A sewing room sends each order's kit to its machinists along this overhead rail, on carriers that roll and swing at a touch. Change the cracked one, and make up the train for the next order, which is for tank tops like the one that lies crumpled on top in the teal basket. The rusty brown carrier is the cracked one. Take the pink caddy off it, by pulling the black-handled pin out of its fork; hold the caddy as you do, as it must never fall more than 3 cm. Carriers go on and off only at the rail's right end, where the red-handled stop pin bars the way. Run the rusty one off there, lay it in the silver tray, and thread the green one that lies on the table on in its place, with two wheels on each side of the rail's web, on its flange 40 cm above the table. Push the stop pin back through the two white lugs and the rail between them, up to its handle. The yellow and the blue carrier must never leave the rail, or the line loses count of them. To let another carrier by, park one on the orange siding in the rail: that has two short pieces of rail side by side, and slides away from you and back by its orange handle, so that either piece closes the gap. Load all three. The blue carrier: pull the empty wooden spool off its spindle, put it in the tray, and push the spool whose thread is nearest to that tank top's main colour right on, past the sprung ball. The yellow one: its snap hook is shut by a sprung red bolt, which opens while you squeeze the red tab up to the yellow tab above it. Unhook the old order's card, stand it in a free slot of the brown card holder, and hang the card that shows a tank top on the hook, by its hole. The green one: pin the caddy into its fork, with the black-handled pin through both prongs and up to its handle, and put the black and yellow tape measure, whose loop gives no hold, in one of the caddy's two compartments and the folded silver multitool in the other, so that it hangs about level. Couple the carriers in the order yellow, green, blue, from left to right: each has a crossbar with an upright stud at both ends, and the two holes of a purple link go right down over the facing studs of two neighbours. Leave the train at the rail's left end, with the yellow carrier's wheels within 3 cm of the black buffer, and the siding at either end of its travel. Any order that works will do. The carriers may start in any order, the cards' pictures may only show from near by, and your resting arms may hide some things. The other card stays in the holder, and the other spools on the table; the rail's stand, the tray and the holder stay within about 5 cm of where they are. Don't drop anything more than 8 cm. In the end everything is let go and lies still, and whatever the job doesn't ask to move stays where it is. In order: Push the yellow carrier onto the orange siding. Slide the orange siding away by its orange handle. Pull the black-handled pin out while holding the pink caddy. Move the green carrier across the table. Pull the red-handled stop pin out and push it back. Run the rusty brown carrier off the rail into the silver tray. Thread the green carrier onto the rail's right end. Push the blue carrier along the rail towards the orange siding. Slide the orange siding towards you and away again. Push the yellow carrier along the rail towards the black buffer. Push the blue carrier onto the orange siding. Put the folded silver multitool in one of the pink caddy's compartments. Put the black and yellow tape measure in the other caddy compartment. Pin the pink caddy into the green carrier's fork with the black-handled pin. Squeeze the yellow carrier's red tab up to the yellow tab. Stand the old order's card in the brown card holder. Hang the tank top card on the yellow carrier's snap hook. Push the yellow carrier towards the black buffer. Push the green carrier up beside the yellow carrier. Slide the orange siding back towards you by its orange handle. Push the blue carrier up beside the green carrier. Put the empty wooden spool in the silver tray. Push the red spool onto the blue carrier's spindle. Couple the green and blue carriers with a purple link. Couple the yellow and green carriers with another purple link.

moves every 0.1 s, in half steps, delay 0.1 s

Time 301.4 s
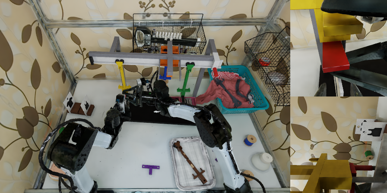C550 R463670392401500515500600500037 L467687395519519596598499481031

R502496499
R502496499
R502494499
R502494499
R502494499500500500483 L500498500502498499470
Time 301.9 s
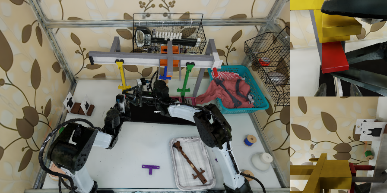C550 R463669392401499515499600500037 L467687395519519596598499481031

R502492499500500500483 L500498500502498499470
R500492500500500500479 L500498500502500499488
R501496497499500498487
R501502497496498497493 L504500498
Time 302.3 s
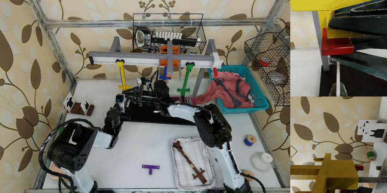C550 R463668392401498515498600501016 L466687395518519597598499482002

R501502497496498497493
R501502497496498497493
R501502497
hold
hold
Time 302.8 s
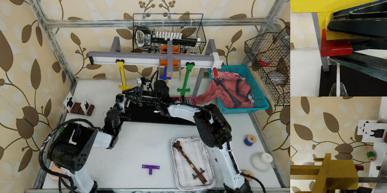C550 R463668392401498515498600501016 L467686395518518597598499482002

hold
L500504500
L499506498
L499506498
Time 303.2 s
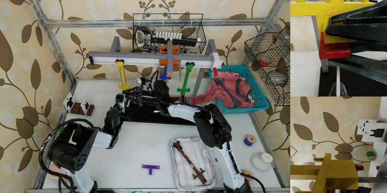C550 R463668392401498515498600501016 L467686395519517597598499481002

L499506498
L499506498
L499506498
L499506498
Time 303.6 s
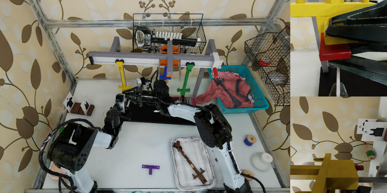C550 R463668392401499514499600500016 L467686395519517597598499481002

L499506498
hold
hold
hold
